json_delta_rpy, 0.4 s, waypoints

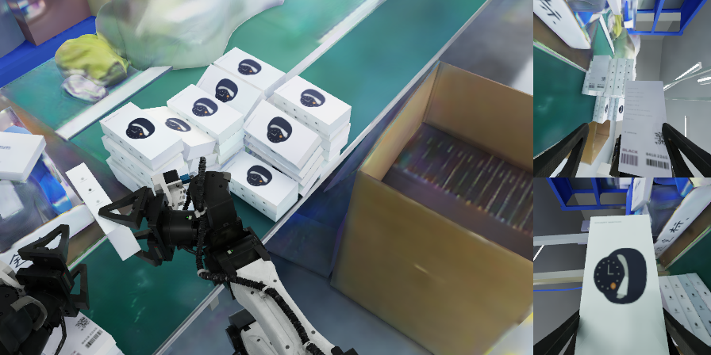R 258 -181 255, 82 57 -8, -9 -2 -100, 79. L 300 -114 222, 54 -83 -16, 13 -11 99, 94. Camera -203 -6 912, 40 -48 -78, -77 -63 -1

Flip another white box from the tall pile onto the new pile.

{"right": {"position": {"x": 2.8, "y": 7.5, "z": 9.9}, "rotation": {"roll": 1.2, "pitch": -5.1, "yaw": 1.4}, "grip": 0.73}, "left": {"position": {"x": 2.2, "y": -11.6, "z": 34.3}, "rotation": {"roll": -4.7, "pitch": -5.2, "yaw": -0.3}}}
